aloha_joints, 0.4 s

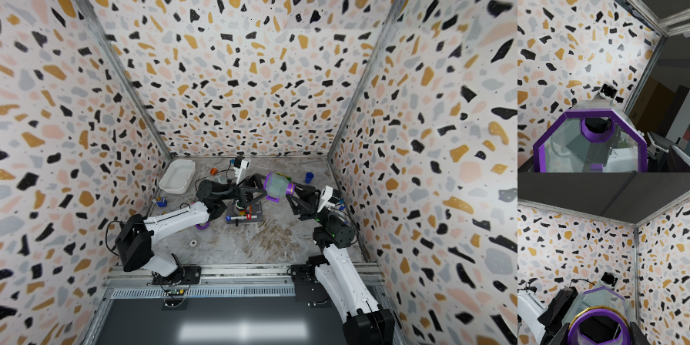R joints 9 39 27 64 -45 43, 156 -160 451, 31 77 56, 92 -38 1, 45. L joints -49 89 62 61 45 -58, 173 -86 448, -17 -90 41, -80 37 48, 93. Camera -138 -48 898, 64 -2 -77, -1 -100 1
[-0.860, 1.546, 1.087, 1.061, 0.785, -1.020, 0.98, 0.152, 0.677, 0.476, 1.113, -0.792, 0.749, 0.48]

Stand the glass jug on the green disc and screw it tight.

[-0.896, 1.599, 1.151, 1.011, 0.753, -0.986, 1.00, 0.148, 0.684, 0.476, 1.111, -0.798, 0.756, 0.00]
